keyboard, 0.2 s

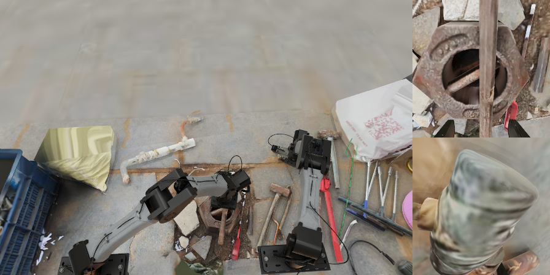R 429 1169 636, 17 94 30, 42 -35 84, 24. L 60 1057 360, 3 100 5, 98 -2 -18, 50. Camera 1201, -1 83 55, 100 1 0

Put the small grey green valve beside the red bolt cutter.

R> x24 L> a1 f1 x1
